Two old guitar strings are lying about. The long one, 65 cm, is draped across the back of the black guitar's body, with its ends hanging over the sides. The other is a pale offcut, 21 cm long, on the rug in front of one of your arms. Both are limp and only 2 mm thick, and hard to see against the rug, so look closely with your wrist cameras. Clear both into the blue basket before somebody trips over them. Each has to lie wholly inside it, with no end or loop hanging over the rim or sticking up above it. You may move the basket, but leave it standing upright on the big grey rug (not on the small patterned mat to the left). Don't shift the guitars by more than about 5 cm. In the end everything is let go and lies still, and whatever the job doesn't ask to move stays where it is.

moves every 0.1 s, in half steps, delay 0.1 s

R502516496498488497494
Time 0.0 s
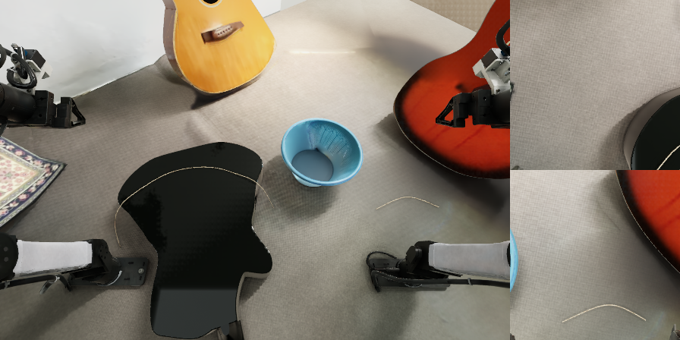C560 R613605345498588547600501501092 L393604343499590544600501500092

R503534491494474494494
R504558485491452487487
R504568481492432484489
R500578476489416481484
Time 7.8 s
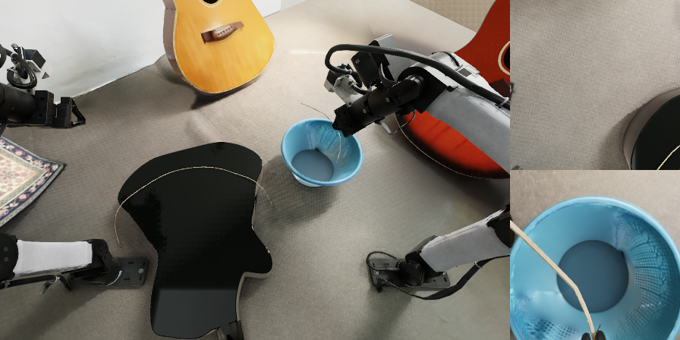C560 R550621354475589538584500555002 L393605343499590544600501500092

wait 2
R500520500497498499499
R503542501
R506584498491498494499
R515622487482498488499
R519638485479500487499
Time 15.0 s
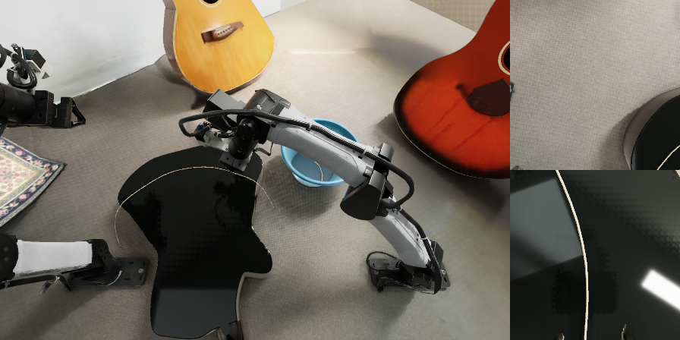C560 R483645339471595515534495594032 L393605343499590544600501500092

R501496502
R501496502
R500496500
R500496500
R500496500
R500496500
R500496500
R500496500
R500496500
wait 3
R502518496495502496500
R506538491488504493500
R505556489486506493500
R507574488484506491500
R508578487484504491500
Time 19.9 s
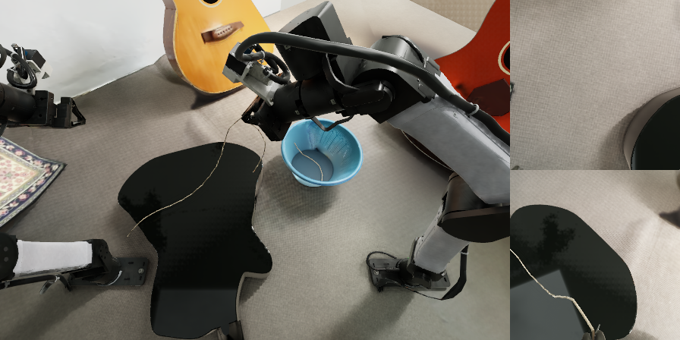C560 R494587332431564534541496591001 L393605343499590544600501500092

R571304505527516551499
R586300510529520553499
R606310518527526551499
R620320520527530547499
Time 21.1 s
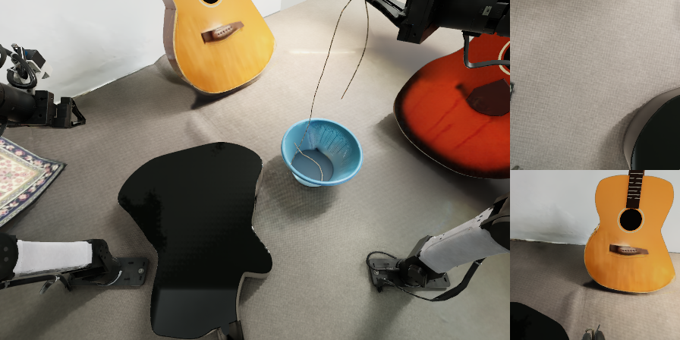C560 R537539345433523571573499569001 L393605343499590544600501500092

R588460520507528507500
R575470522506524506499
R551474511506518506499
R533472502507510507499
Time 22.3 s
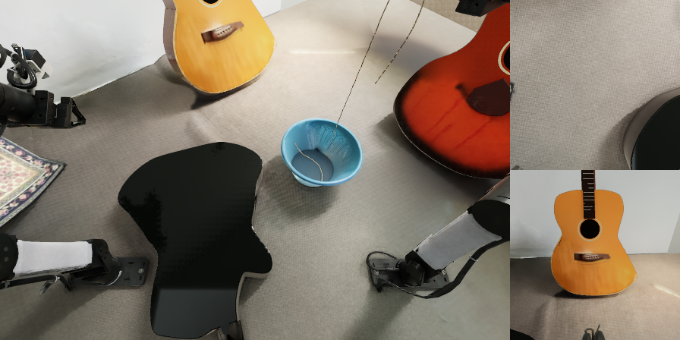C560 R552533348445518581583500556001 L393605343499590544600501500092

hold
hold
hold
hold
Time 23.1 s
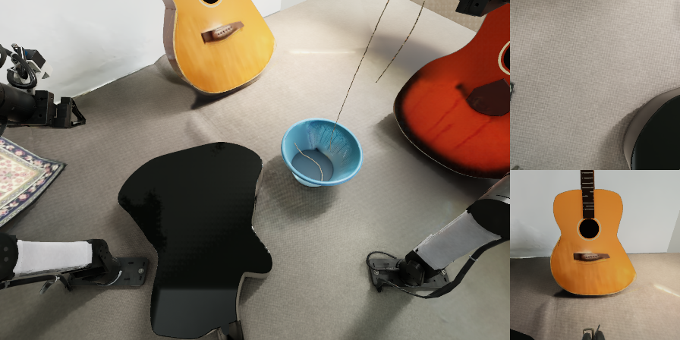C560 R553533348445518581583500556001 L393605343499590544600501500092

hold
hold
hold
hold
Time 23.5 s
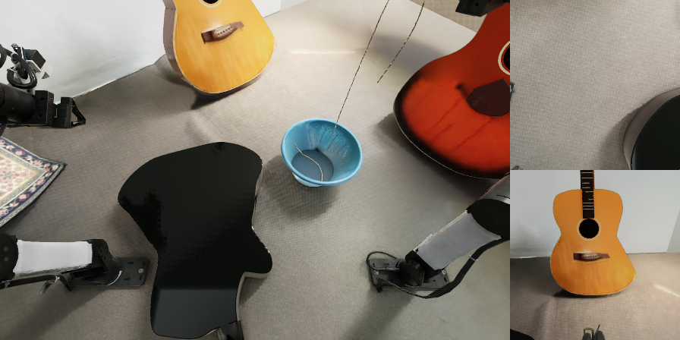C560 R553533348445518581583500556001 L393605343499590544600501500092

hold
hold
hold
hold
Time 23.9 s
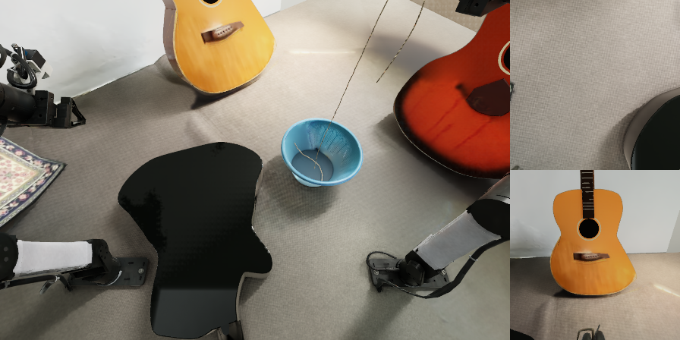C560 R553533348445518581583500556001 L393605343499590544600501500092

hold
hold
hold
hold
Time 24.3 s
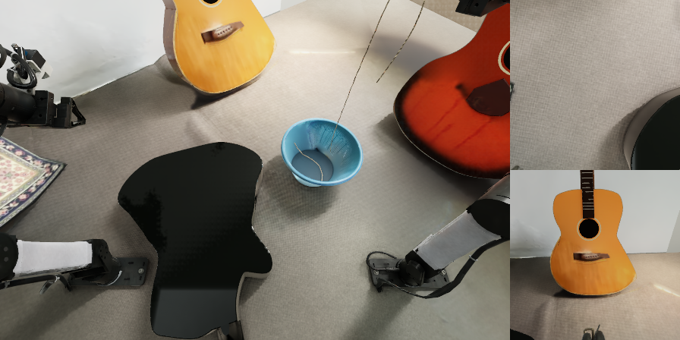C560 R553533348445518581583500556001 L393605343499590544600501500092

hold
hold
hold
hold
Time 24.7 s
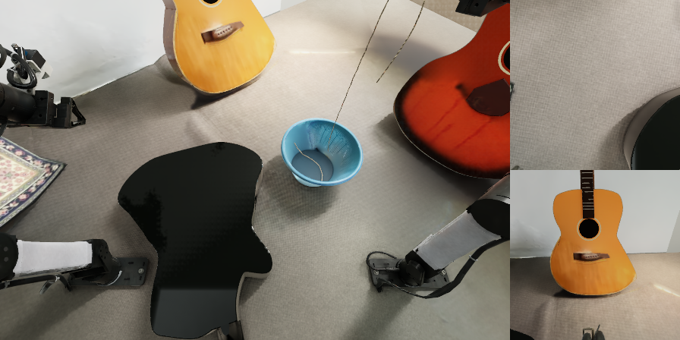C560 R553533348445518581583500556001 L393605343499590544600501500092

hold
hold
hold
hold
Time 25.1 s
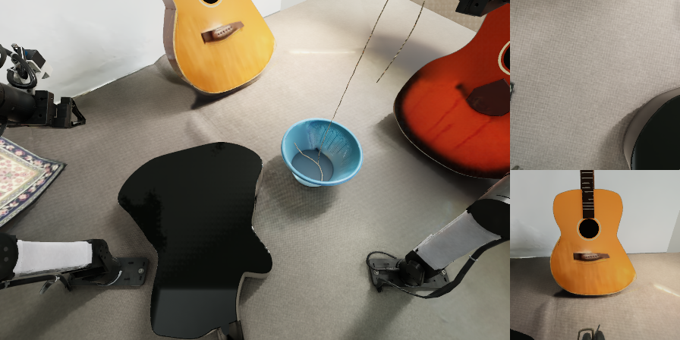C560 R553533348445518581583500556001 L393605343499590544600501500092

hold
hold
hold
hold
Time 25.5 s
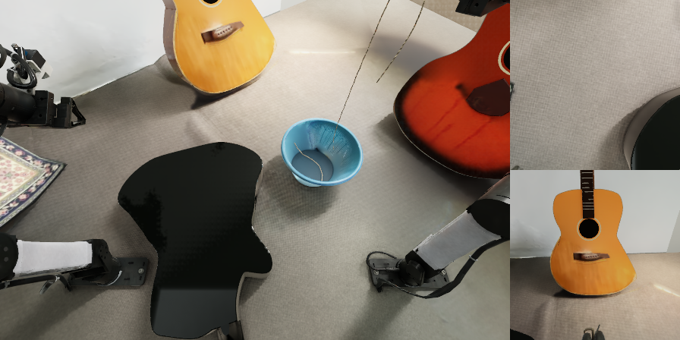C560 R553533348445518581583500556001 L393605343499590544600501500092

hold
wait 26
R498526504491500494500
R496552508482500488500
R492592513472500480500
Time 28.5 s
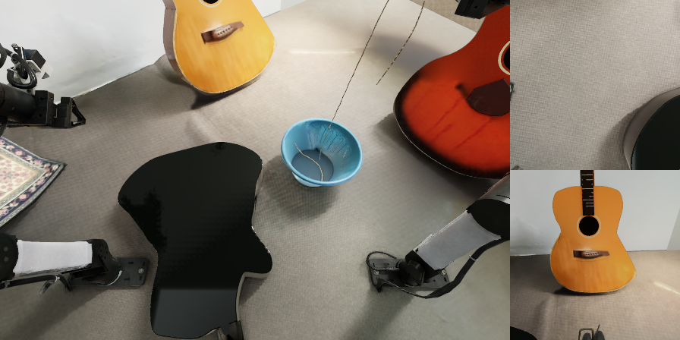C560 R553534348445521581583500556001 L393605343499590544600501500092

R488622518463500474500
R492632510463500474500
R496624505468500478500
R498624504472500480500
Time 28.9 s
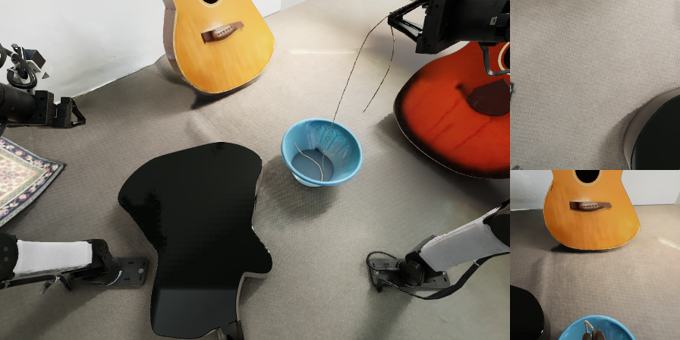C560 R551555352450545574583500556001 L393605343499590544600501500092

R498624504474500483500
R499626503477500484500
R499628503477500484500
R500630500474500483500
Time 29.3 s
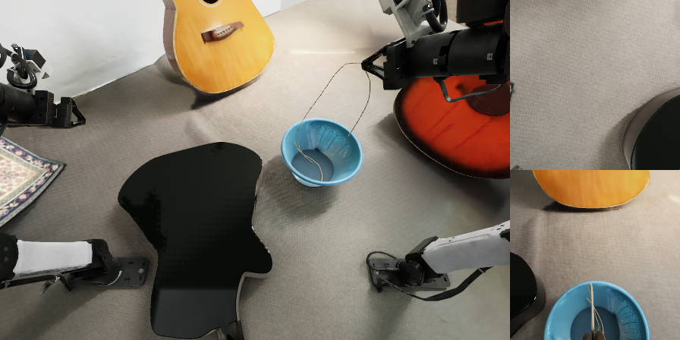C560 R549578353456561565583500556001 L393605343499590544600501500092

R500630500473500482500
R500630500473500482500
R498630501473500482500
R496636505471500481500
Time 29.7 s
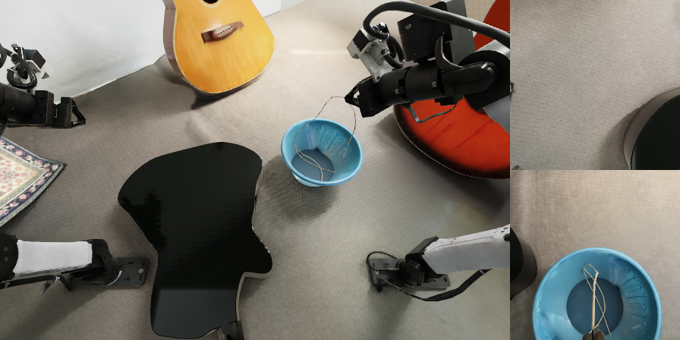C560 R549599354463575555583500556001 L393605343499590544600501500092

R494642509469500480500
R494648509469500480500
R494648506471500481500
R498648504474500483500
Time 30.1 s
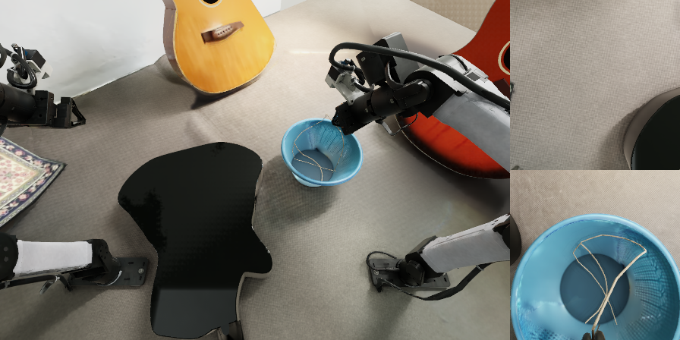C560 R548621355471586542583500556001 L393605343499590544600501500092

R499646503478500486500
R500648500481500486500
R501648497483500490500
R502648496484500491500
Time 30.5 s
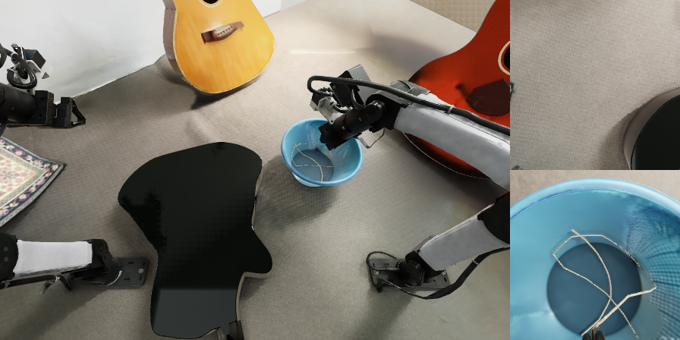C560 R546643358477591534583500556001 L393605343499590544600501500092

R504646492486500490500
R505624489487500492500
R508602487488500493500
R508562487492500496500
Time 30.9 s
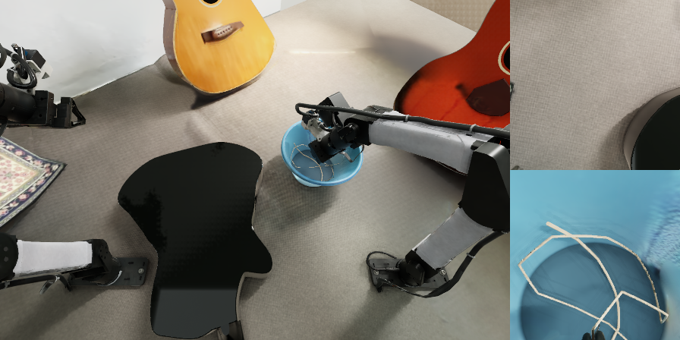C560 R546664359480593530583500556001 L393605343499590544600501500092

R507536486495500496500
R508522487
R508520487
R507520486
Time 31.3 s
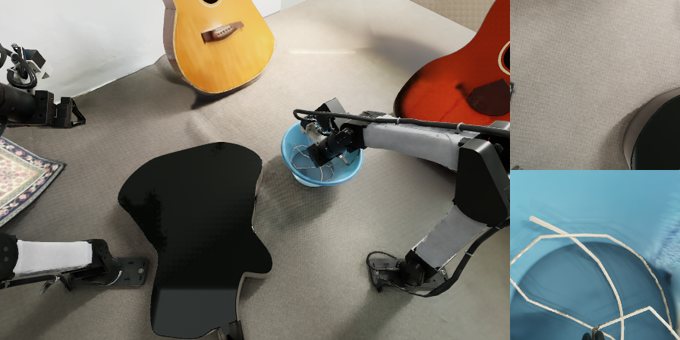C560 R546667359480593529583500556001 L393605343499590544600501500092

R508518487
R506514491
R503508493
R501504497
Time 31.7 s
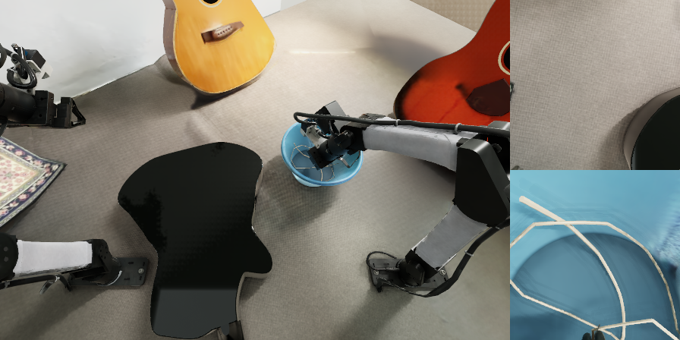C560 R547669358481594528583500556001 L393605343499590544600501500092

hold
hold
hold
hold
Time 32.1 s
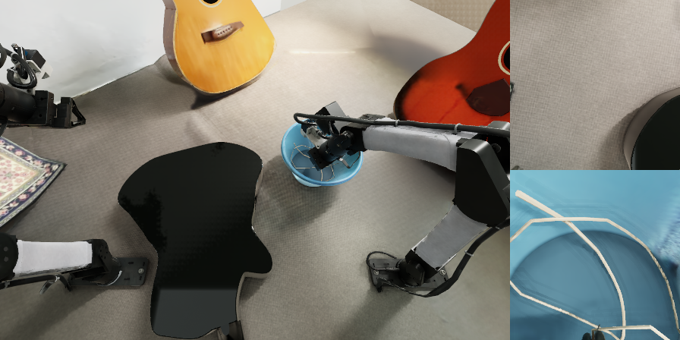C560 R547670357481594528583500555001 L393605343499590544600501500092

hold
hold
hold
hold
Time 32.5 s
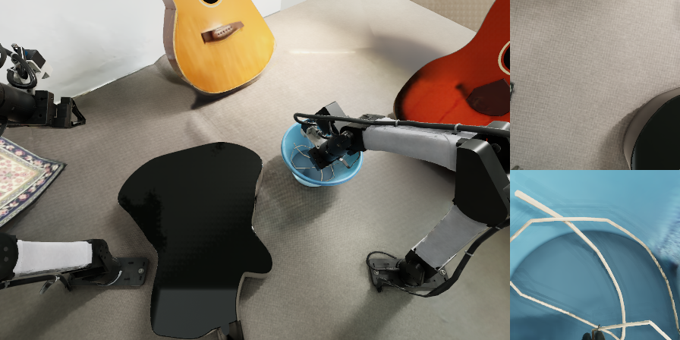C560 R547670357481594528583500555001 L393605343499590544600501500092

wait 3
R500500500500500500536
R500500500500500500536
R500500500500500500520
hold
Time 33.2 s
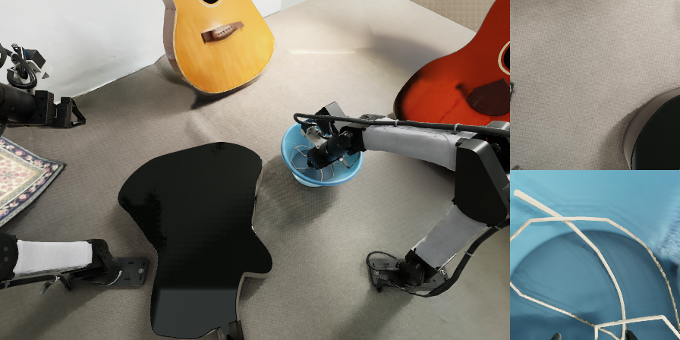C560 R547670357482594528583500555036 L393605343499590544600501500092

hold
hold
hold
hold
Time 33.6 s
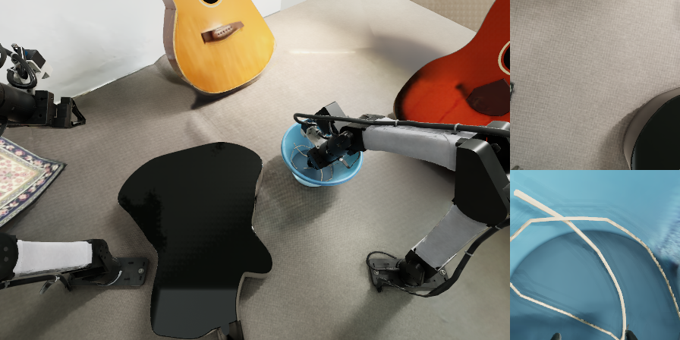C560 R547670357482594528583500555036 L393605343499590544600501500092

R500474500
R500450500
R496400505
R486348522510500508500
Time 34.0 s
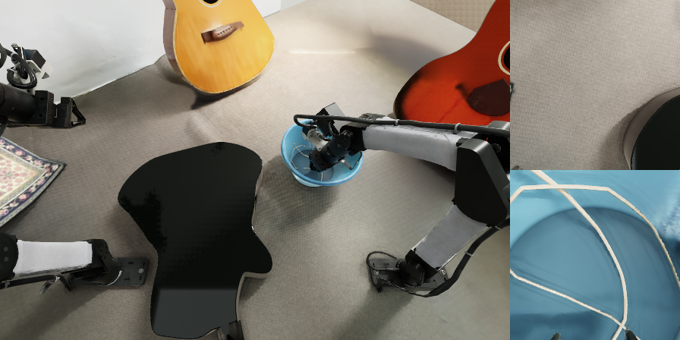C560 R549669354485596522583500555036 L393605343499590544600501500092

R483310526518500512500
R484294523522500514500
R494294509524500518500
R502302496527500518500
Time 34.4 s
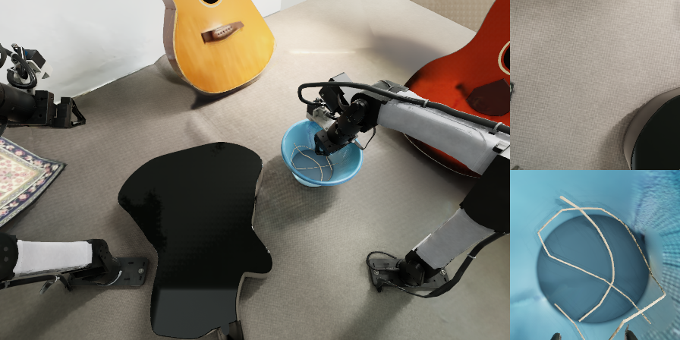C560 R549646355485596522583500555036 L393605343499590544600501500092

R510314483527500518500
R513320477528500520500
R513352479526500517500
R510382483522500514500
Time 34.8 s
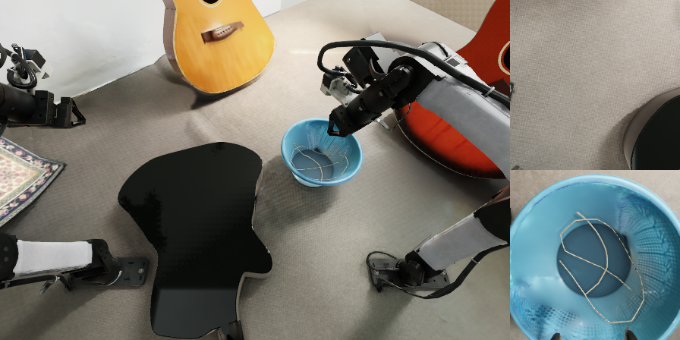C560 R550620352479593531583500555036 L393605343499590544600501500092

R508424490515500512500
R506450494510500508500
R503462493509500506500
R501462494509498506500
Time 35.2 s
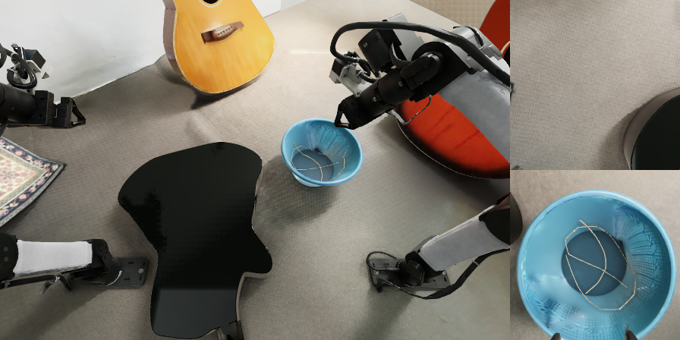C560 R551613351477591535583500555036 L393605343499590544600501500092

R502464496509500506500
R502464496509500506500
R501470494509498506500
R501478494505500504500
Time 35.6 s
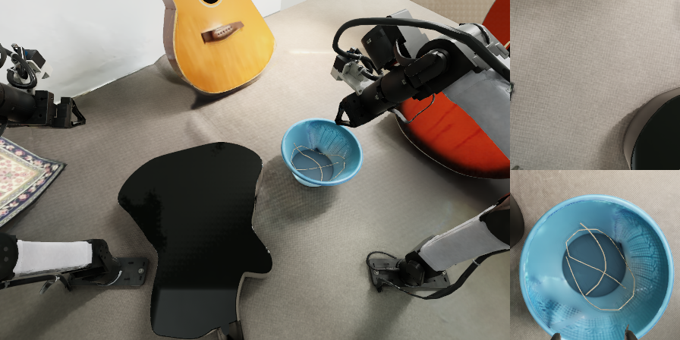C560 R551610351476590536583500555036 L393605343499590544600501500092

R501488497
hold
hold
hold
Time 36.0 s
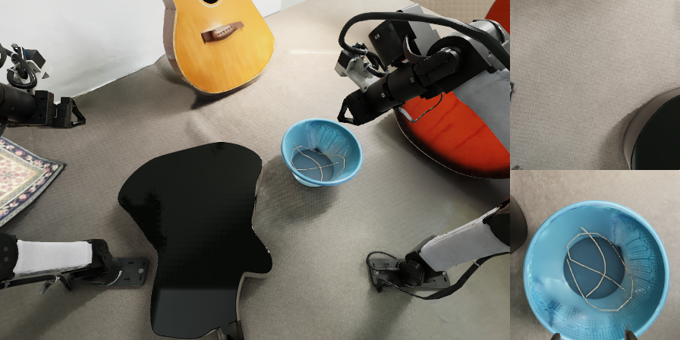C560 R551608351474589539583500555036 L393605343499590544600501500092

hold
hold
hold
hold
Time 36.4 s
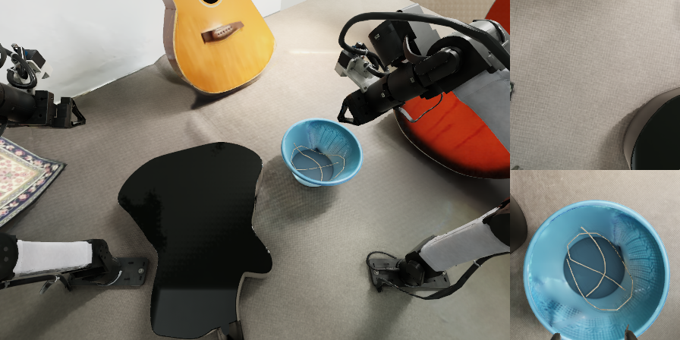C560 R552608351474589539583500555036 L393605343499590544600501500092

hold
hold
hold
hold
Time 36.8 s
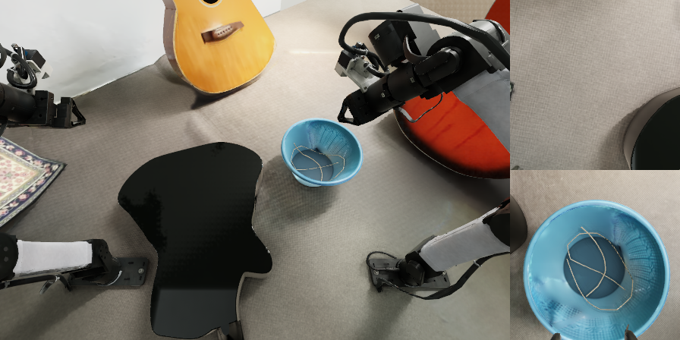C560 R552608351474589538583500555036 L393605343499590544600501500092

hold
hold
hold
hold
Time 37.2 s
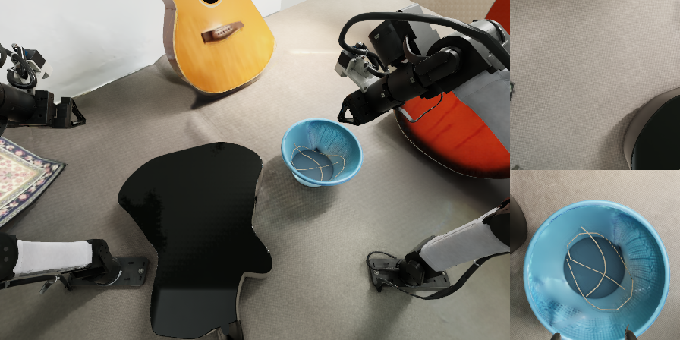C560 R552608351474589538583500555036 L393605343499590544600501500092

done
